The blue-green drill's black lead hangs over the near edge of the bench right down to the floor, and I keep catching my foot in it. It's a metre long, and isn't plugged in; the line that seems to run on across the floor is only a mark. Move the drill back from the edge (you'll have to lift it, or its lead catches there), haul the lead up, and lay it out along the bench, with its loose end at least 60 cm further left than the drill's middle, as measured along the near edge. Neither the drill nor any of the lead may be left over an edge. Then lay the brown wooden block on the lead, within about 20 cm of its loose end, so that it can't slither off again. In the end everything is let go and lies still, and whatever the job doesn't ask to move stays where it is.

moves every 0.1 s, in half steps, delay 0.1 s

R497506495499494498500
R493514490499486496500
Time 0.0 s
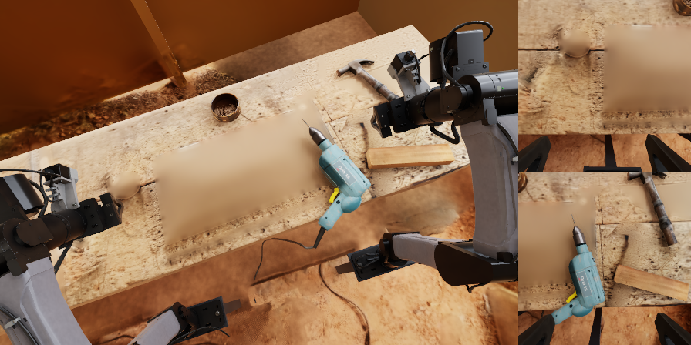C567 R562637338487587548596499529092 L397637286487588546595497532092

R484532477498468487500
R477546464497452480500
R466552453499434475500
R461556449502424471500
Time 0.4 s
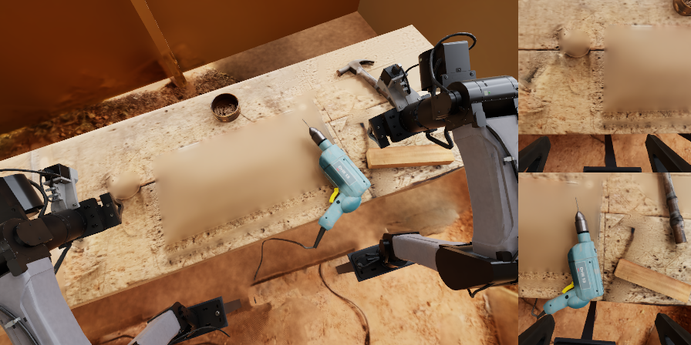C567 R559646333485591539589494546092 L397637286487588546595497532092

R457562446501416469500
R459568446501412467500
R461570447502410465494
R465570448502408465494
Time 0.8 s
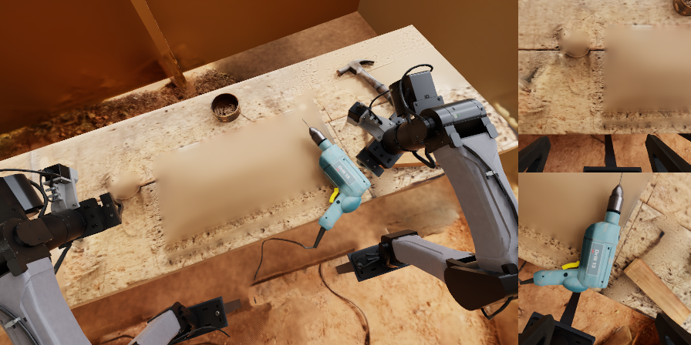C567 R551658322483595528559487580090 L397637286487588546595497532092

R467570449502408465500
R467570449502410465500
R467572449502410465500
R470572447502412465500
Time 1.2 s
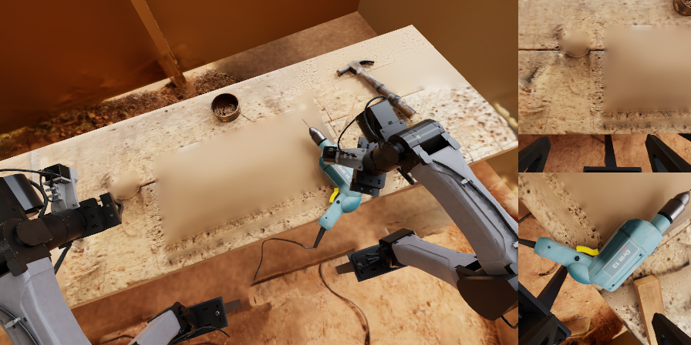C567 R544671312488598517513484598087 L397637286487588546595497532092

R471572450500412465500
R473574450500414465500
R472574452500416465495
R474578453498418464495
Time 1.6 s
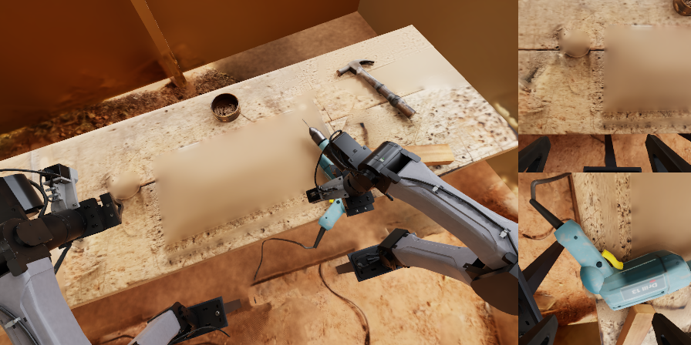C567 R538683302498599512465488593085 L397637286487588546595497532092

R477572458497424466500
R479566465496432470500
R488548476498448477500
R497534482499462481500
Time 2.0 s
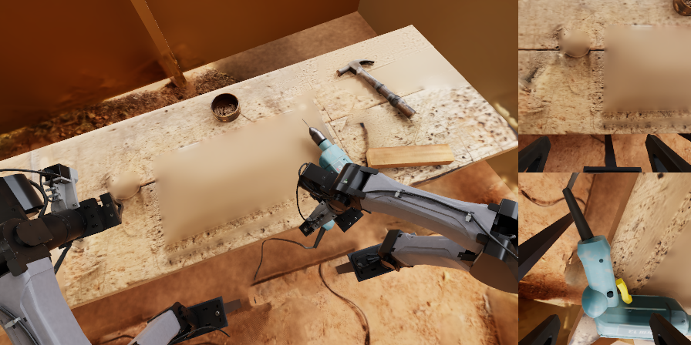C567 R532694295507599511432497574082 L397637286487588546595497532092

R505518491501478488500
R510510495501486490500
R516508496501492490500
R518506495499494489500
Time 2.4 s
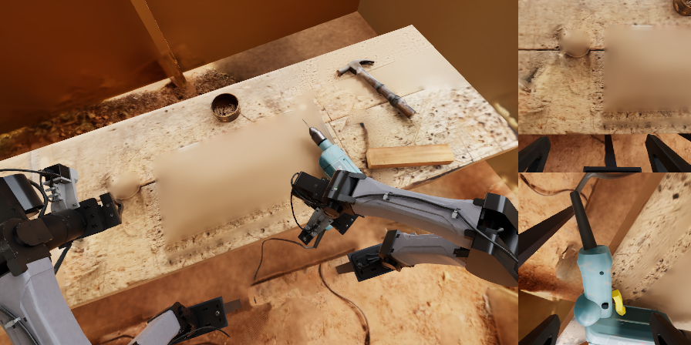C567 R531696294507599513427497568082 L397637286487588546595497532092

R519506493499496489500
R519506493497496489500
R517506492496496491500
R516504494498498491500
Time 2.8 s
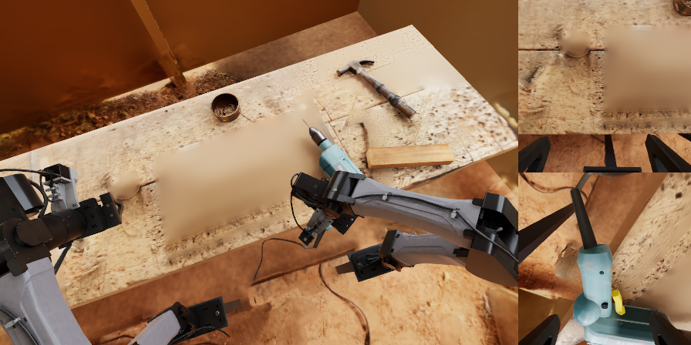C567 R531696294508599513426498567082 L397637286487588546595497532092

R514502494498498493500
R512500495
R510498495
R507498496
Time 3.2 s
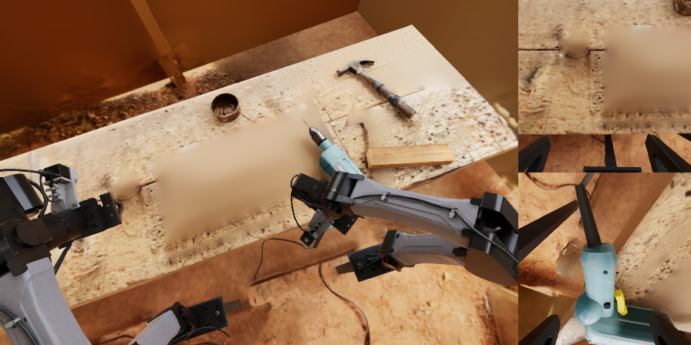C567 R533697294510599513425499566082 L397637286487588546595497532092

R505500497
hold
hold
hold
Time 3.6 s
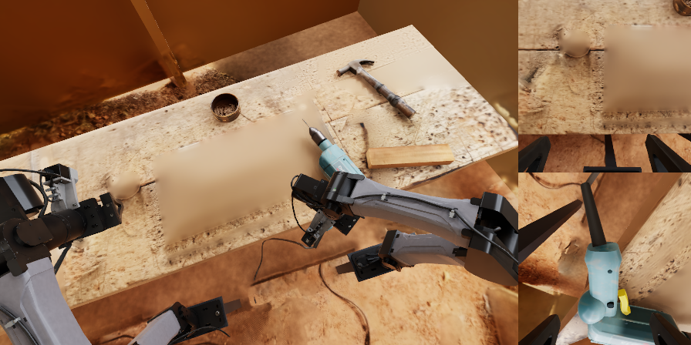C567 R533697294512599512425501566082 L397637286487588546595497532092

R499506502
R499512502
R503528505
R502542509
R496552515503502505500
R488552521505504510500
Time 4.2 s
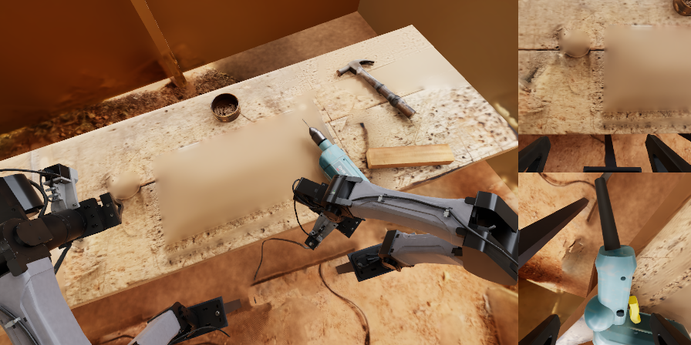C567 R537702292516598509424506565082 L397637286487588546595497532092

R482546526507504512500
R478530525507504512500
R476524524507504512500
R479522523507504512500
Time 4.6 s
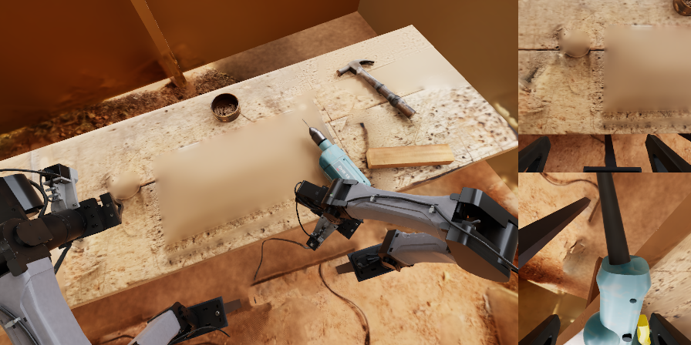C567 R537708293516598509425506566082 L397637286487588546595497532092

R484524520505504510500
R484524520505504510500
R484522520505504510500
R482514520505502510500
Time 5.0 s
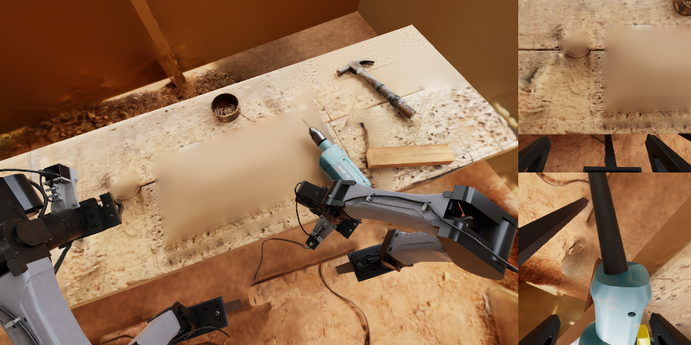C567 R538711293515598510425505566082 L397637286487588546595497532092

R484514518505502510500
R484516518505502510500
R487514517506504508500
R485510516506504508500
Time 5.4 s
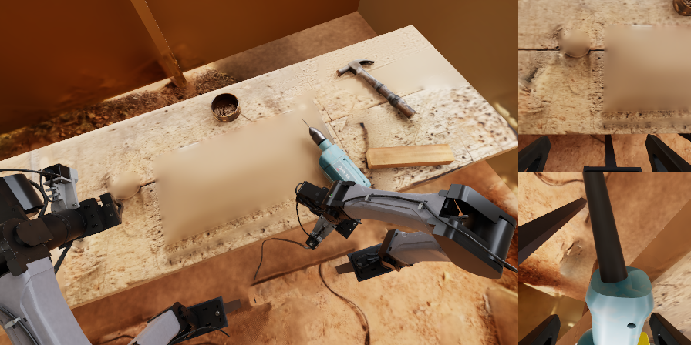C567 R538713293515598510425505566082 L397637286487588546595497532092

R482504518506504508500
R485504516506504508500
R485502514504504507500
R485502514504504507500
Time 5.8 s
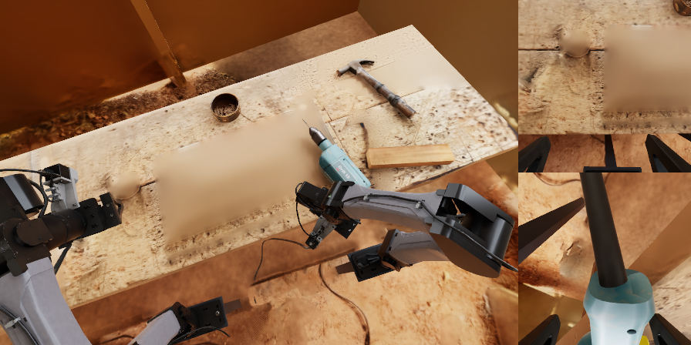C567 R537714294514598510425504566082 L397637286487588546595497532092

R488502513504504507500
R491502510503502505500
R494500507
hold
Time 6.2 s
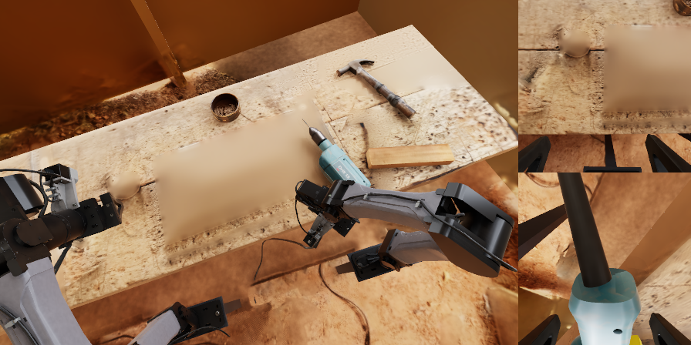C567 R536714296511599512426500567082 L397637286487588546595497532092

hold
hold
hold
R501500498500500500460
R501500498500500500460
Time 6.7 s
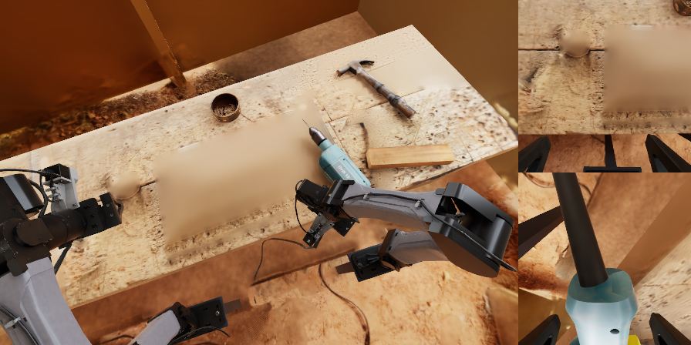C567 R536714296511599512426500567063 L397637286487588546595497532092

R501500498500500500460
R498500501500500500460
R498500501500500500460
R498500501500500500460
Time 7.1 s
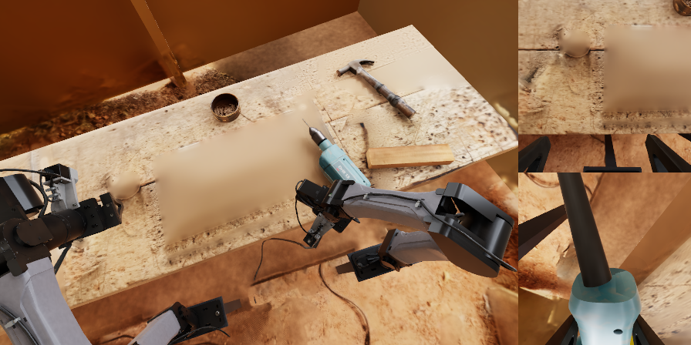C567 R536714296512599512426501567049 L397637286487588546595497532092

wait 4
R499492502499500502490
R499484502496500505490
R503464505491500510490
R504444507485500514490
R505418510480500519490
R508398515479502521490
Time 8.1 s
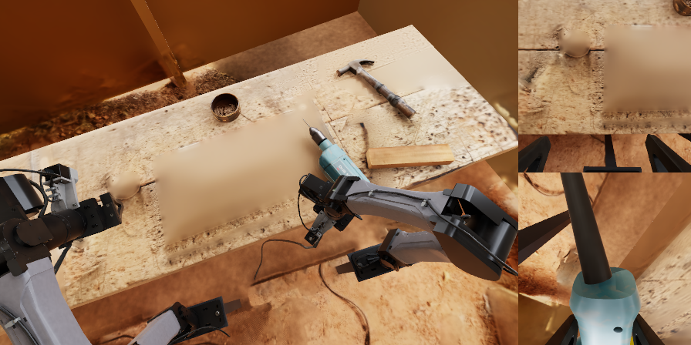C567 R536711296505600503426501567049 L397637286487588546595497532092

R497398518482506520490
R486404521487512517490
R464426531494522513490
R443442540497532512490
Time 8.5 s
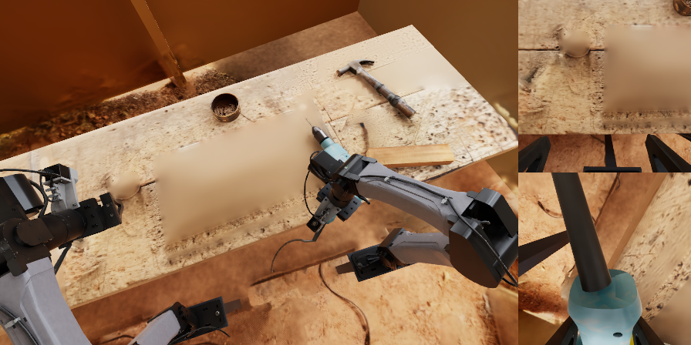C567 R535700299497600493431504572049 L397637286487588546595497532092

R429458558501540511490
R422466575505544512490
R436472571509536511490
R440470583511538512490
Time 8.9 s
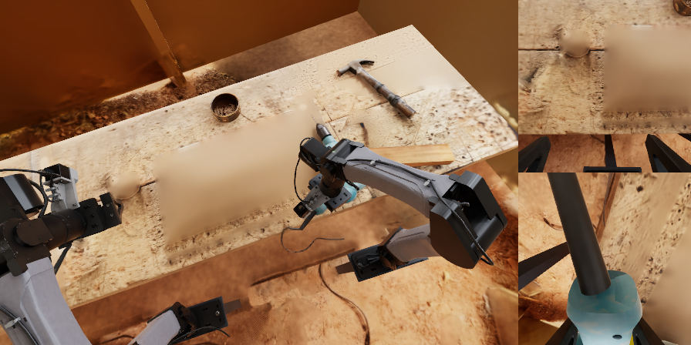C567 R527699304497599487442508581049 L397637286487588546595497532092

R445470596514542510490
R451468596514542510490
R455466610516546511490
R461464620518548511490
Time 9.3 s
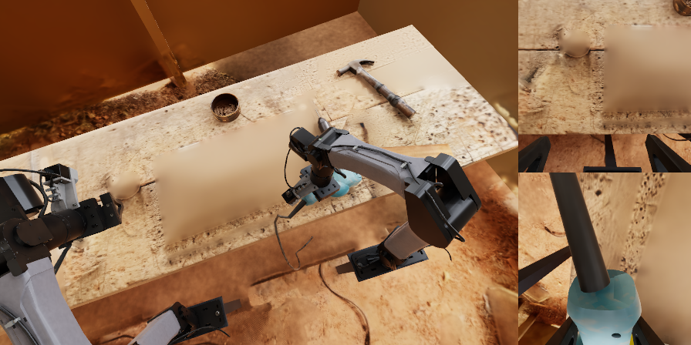C567 R522699311496599486452511587049 L397637286487588546595497532092

R465466619518546509490
R471468627521550508490
R478470631522550504490
R486472621522544502490
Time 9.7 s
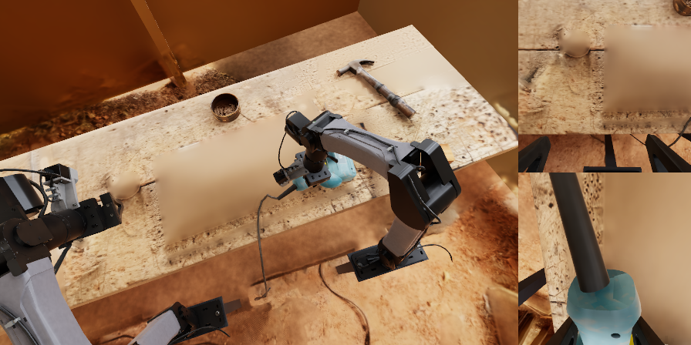C567 R516698323491599485468511594049 L397637286487588546595497532092

R486474625521548500490
R486474627521552498490
R493476610522542496490
R491480604522544496490
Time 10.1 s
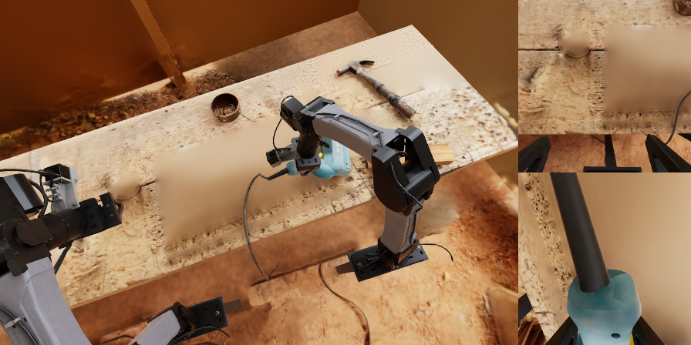C567 R511698334489599487487511599049 L397637286487588546595497532092

R488484597523542494490
R491484589523538494490
R492496579522532490490
R494502565522524488490
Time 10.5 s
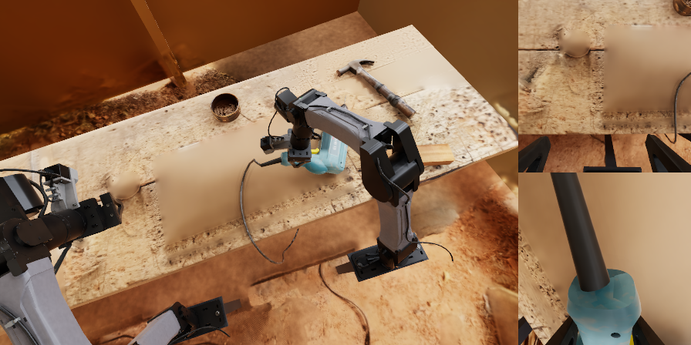C567 R507699340488599489502511599049 L397637286487588546595497532092

R491508560521522485490
R497502553520516489490
R499502548519512491490
R500502544517510492490
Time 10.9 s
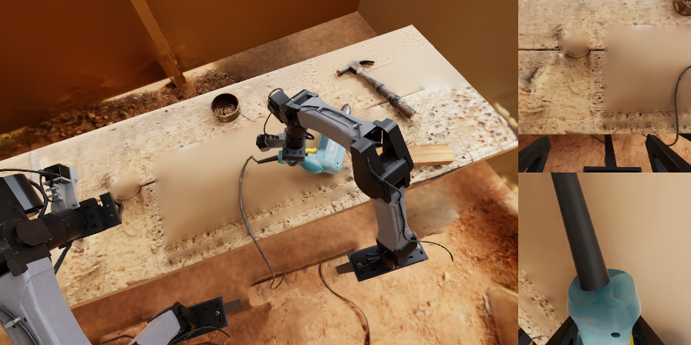C567 R505702342492599491508509599049 L397637286487588546595497532092

R498506541517508490490
R496510541515508490490
R497508539515506492490
R498508537514506494490
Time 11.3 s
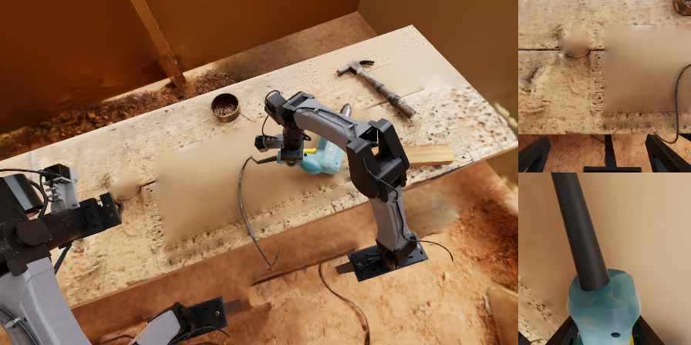C567 R504704343496600493510508599049 L397637286487588546595497532092

R498508535512504493490
R499506533512504495490
R499506533512504495490
R501502532511502497490
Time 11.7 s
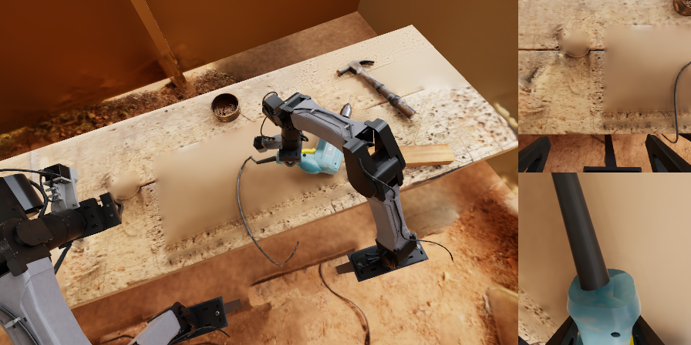C567 R504704343497600493511507599049 L397637286487588546595497532092

R501502532511502497490
R501502532511502497490
R501502532511502497490
R502502530511502497490
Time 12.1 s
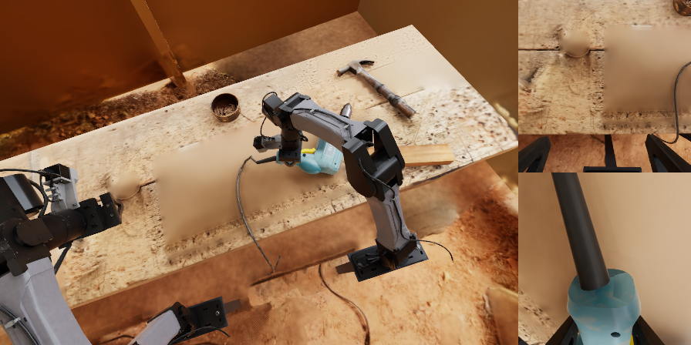C567 R504705343498600494512507599049 L397637286487588546595497532092

R502500528511500499490
R502498528511500499490
R502498528511500499490
R502498528511500499490
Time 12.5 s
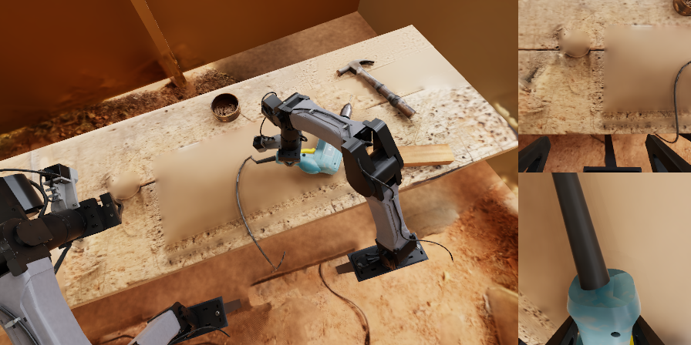C567 R504705343498600494512507599049 L397637286487588546595497532092

R502498528511500499490
R502498528511500499490
R502498528511500499490
R502498528511500499490
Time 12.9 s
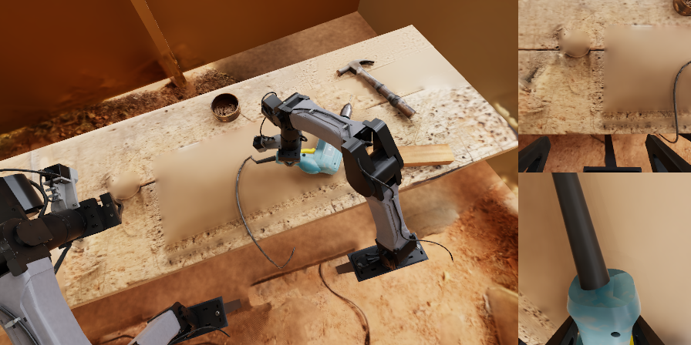C567 R504705343498600494512507599049 L397637286487588546595497532092

R502498528511500499490
R502498528511500499490
R502498528511500499490
R503498526511500499490
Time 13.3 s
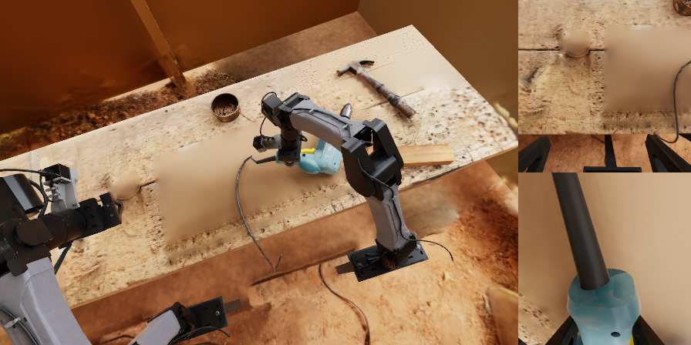C567 R504705343498600494512507599049 L397637286487588546595497532092

R502498528511500499490
R503498526511500499490
R503498526511500499490
R503498526511500499490
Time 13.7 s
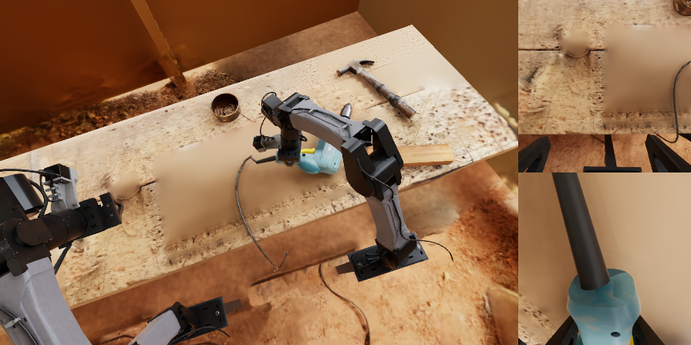C567 R504705344498600494512507599049 L397637286487588546595497532092

R503498526511500499490
R503498526511500499490
R503498526511500499490
R503498526511500499490
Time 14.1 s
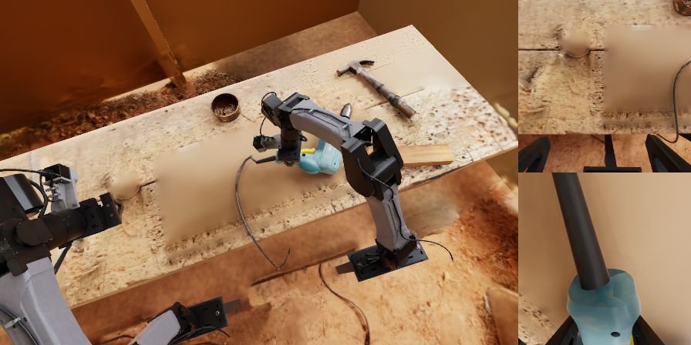C567 R504705344498600494512507599049 L397637286487588546595497532092

R503498526511500499490
R503498526511500499490
R503498526511500499490
R503498526511500499490
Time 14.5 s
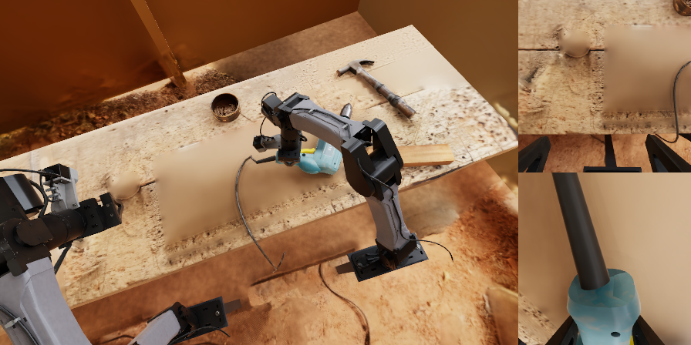C567 R504705344498600494512507599049 L397637286487588546595497532092

R503498526511500499490
R503498526511500499490
R503498526511500499490
R503498526511500499490
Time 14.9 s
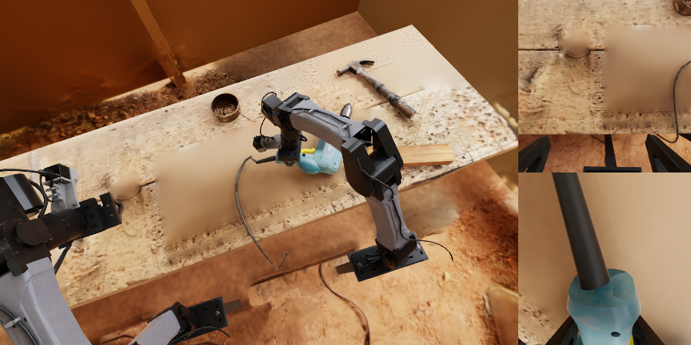C567 R504705344498600494512507599049 L397637286487588546595497532092

R503498526511500499490
R503498526511500499490
R503498526511500499490
R503498526511500499490
R503498526511500499490
R503498526511500499490
R503498526511500499490
R503498526511500499527
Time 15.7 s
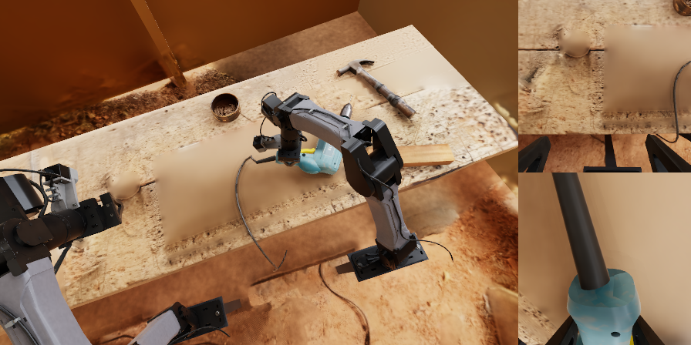C567 R504705344498600494512507599049 L397637286487588546595497532092

R503498526511500499527
R503498526511500499524
R500494508
R500494508
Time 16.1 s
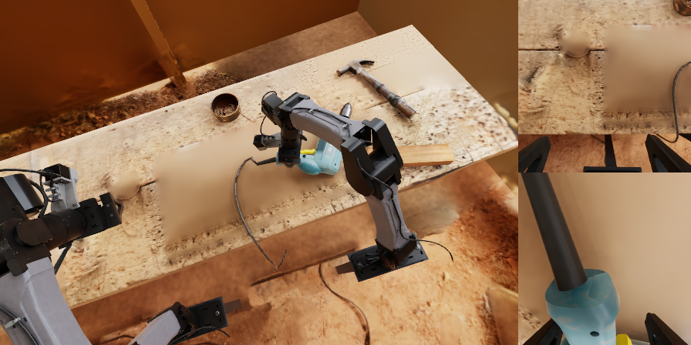C567 R504705346499600497512503599075 L397637286487588546595497532092

R498494508
R500484506
R500474506
R498450501
R497426497502502501500
R488416471499512502500
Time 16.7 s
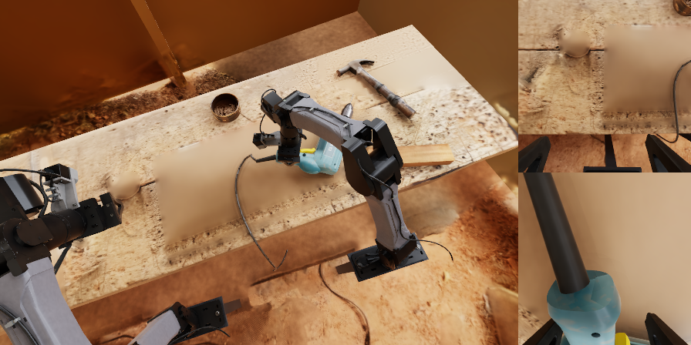C567 R504702348499600500512501599075 L397637286487588546595497532092

R475416443499522504500
R455440389492538506494
R438452340488548507494
R420468302483558508493
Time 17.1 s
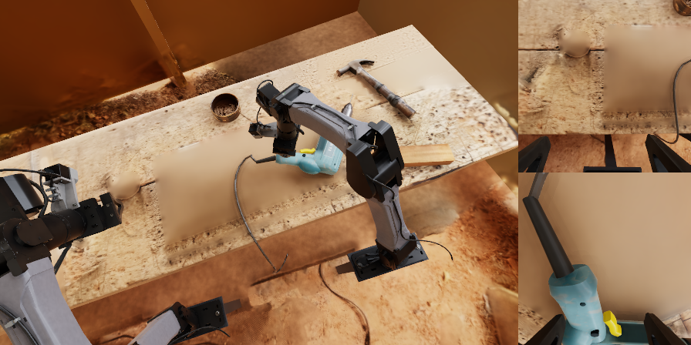C567 R498694346498600509526492596070 L397637286487588546595497532092

R418486295481566509500
R424500303481574507495
R432508313482580505500
R433510316482582503500
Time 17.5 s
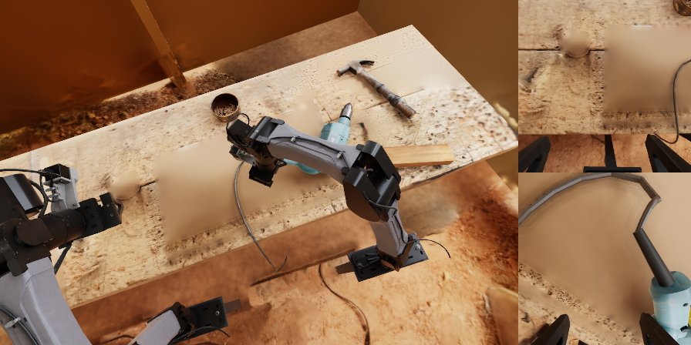C567 R483694321498600508551494586064 L397637286487588546595497532092

R437514317481582501500
R448528329478578496495
R454542343479574494495
R474562376479564492500
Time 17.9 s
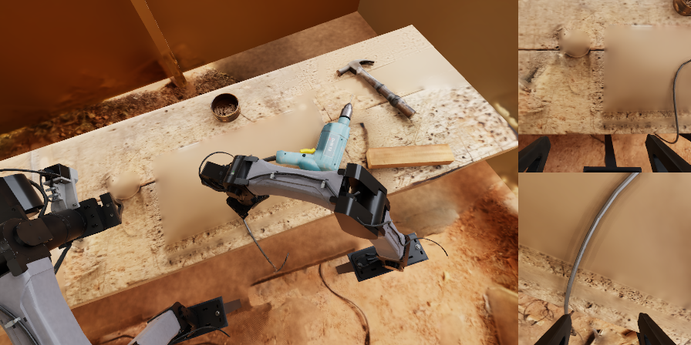C567 R470697300496600508576498565059 L397637286487588546595497532092

R490572397479554492500
R505574424481540492500
R519582435482528491500
R529580442482518489500
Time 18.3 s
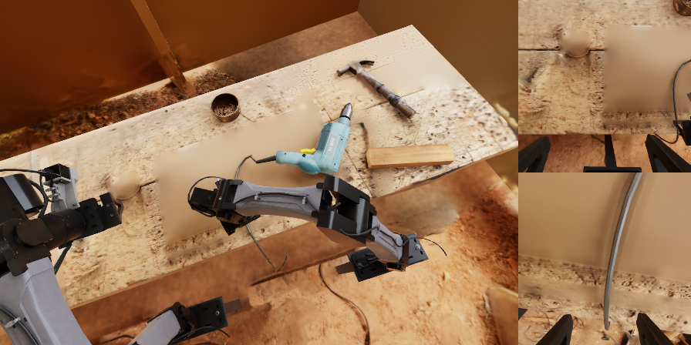C567 R465706294495600508588501548059 L397637286487588546595497532092

R531572444482512489500
R528552448482506489500
R526538447482504491500
R530528446482502489500
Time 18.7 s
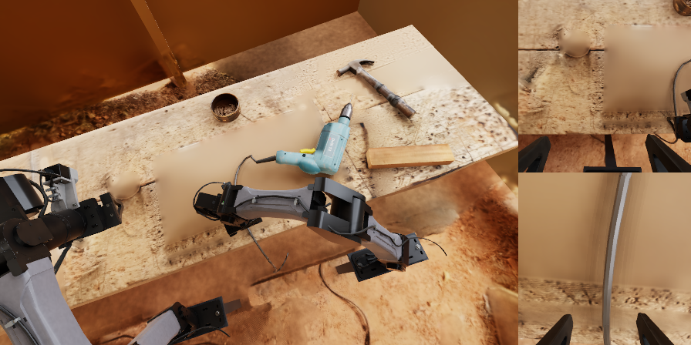C567 R465712294495600508590501543059 L397637286487588546595497532092

R535526446481500486500
R537524444482500484500
R539522445482500484500
R539522445482500484500
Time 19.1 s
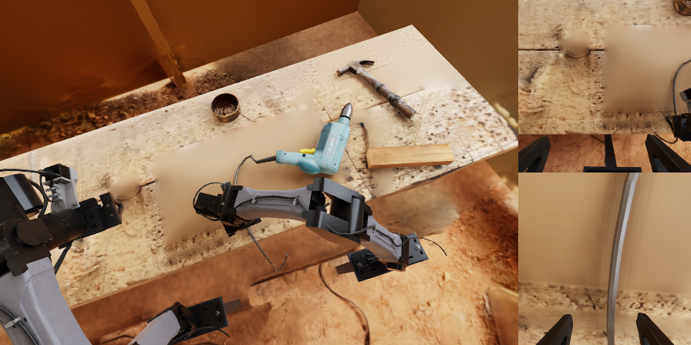C567 R465713294494600508590502543059 L397637286487588546595497532092

R539522445482498484500
R534518447481498486500
R525510457484498489500
R520504473488500490500
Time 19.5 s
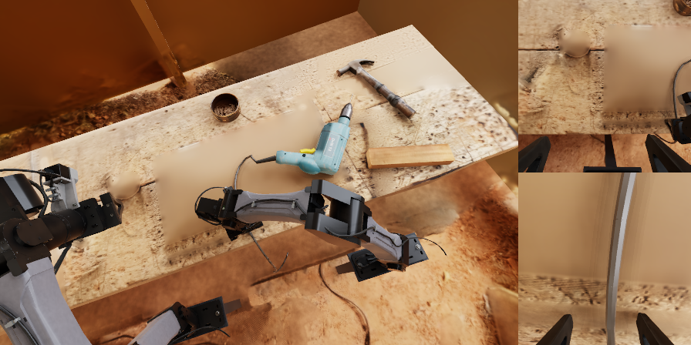C567 R467715289497600503590501543059 L397637286487588546595497532092

R517502486492500493500
R514502494495500494500
R509502498
R504500501
